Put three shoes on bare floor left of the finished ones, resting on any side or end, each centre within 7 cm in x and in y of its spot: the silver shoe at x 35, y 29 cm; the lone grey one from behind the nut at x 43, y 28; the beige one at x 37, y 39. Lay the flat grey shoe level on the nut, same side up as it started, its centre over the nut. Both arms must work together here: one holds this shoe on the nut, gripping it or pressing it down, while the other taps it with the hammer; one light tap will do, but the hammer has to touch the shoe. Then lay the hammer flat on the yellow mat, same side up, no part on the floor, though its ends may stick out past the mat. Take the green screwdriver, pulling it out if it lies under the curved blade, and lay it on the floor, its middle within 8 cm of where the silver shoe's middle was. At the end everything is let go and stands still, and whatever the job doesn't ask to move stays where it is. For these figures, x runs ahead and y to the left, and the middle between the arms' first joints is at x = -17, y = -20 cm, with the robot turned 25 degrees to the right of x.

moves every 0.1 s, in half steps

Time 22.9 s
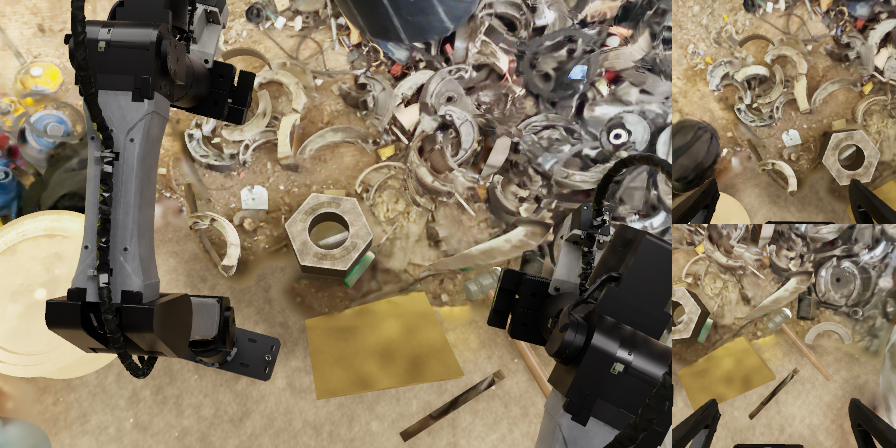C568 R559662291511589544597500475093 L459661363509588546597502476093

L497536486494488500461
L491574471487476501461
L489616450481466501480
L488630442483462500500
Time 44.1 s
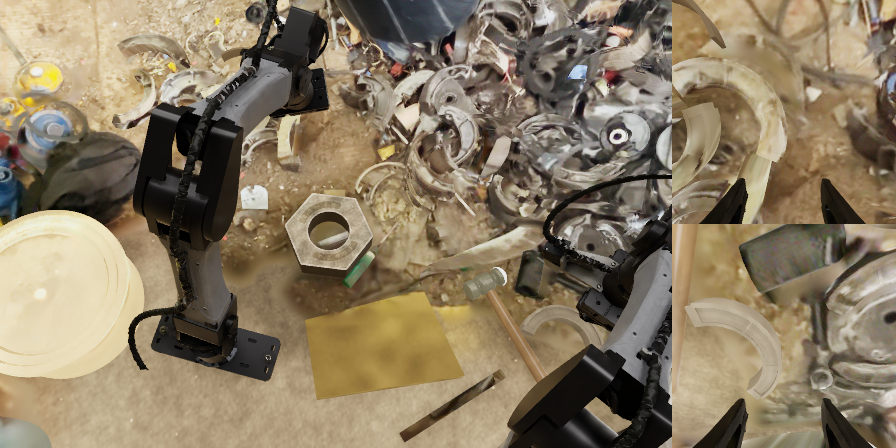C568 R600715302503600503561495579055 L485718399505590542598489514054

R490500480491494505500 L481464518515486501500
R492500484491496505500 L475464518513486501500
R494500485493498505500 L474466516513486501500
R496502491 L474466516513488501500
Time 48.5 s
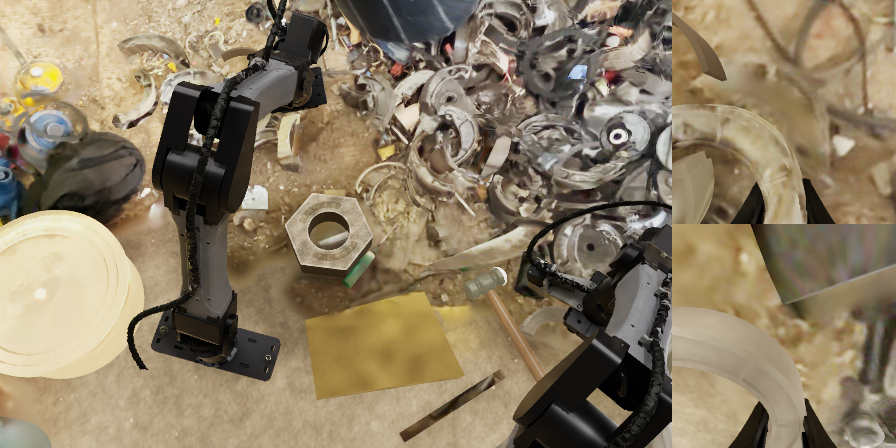C568 R598730298500600498560502580025 L481728408497589545598494518027

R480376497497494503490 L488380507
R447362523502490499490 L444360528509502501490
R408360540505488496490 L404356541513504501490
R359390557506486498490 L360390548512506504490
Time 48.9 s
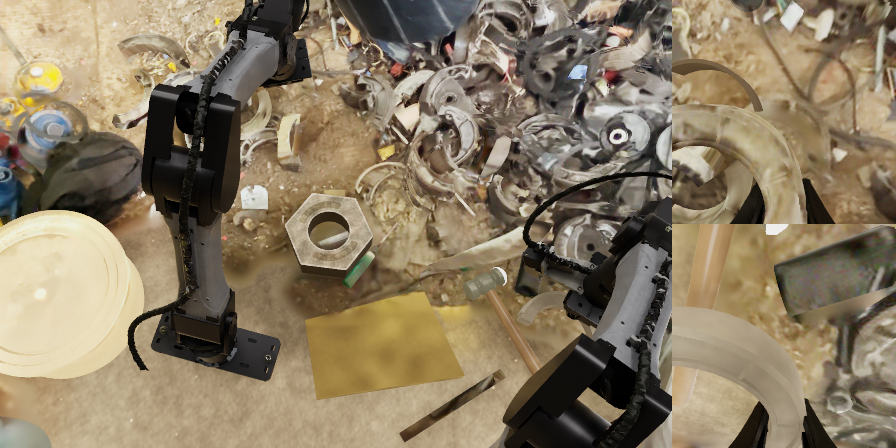C568 R591718303500600496556503583025 L471714414496589546598494520018

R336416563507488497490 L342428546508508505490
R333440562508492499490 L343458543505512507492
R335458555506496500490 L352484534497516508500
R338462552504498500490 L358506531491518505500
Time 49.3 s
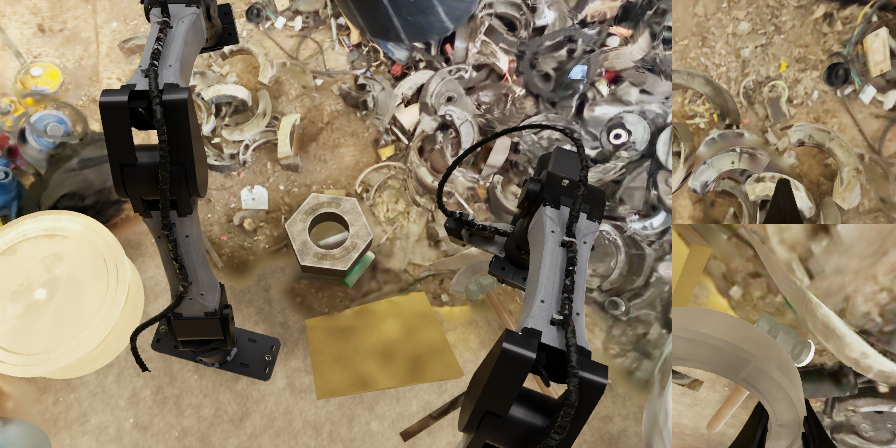C568 R564713315502600497546502589025 L441704424491585552598497522000

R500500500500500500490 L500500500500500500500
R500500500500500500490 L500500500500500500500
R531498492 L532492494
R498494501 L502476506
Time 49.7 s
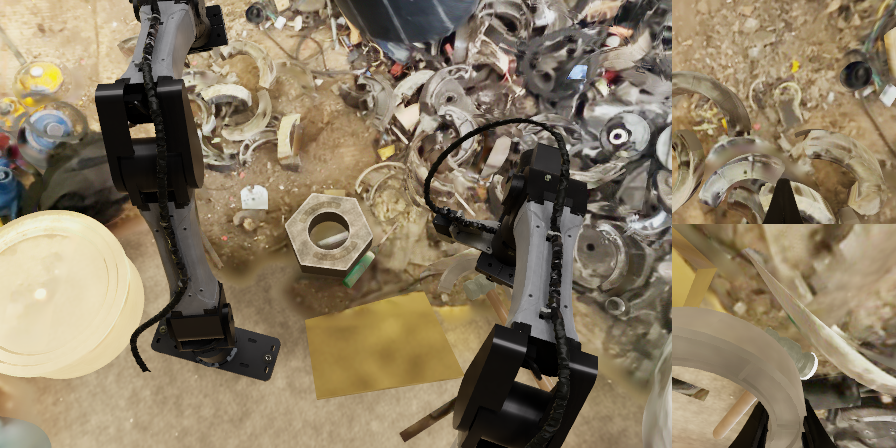C568 R563714315502600495548503588025 L439707424492586549598497521000

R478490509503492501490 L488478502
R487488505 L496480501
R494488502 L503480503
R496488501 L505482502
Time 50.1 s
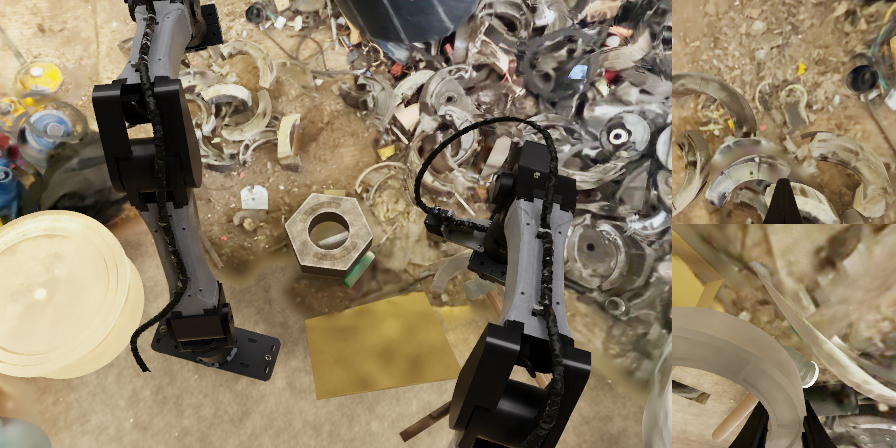C568 R561714316502600495546503589025 L437707425491586550598497522000

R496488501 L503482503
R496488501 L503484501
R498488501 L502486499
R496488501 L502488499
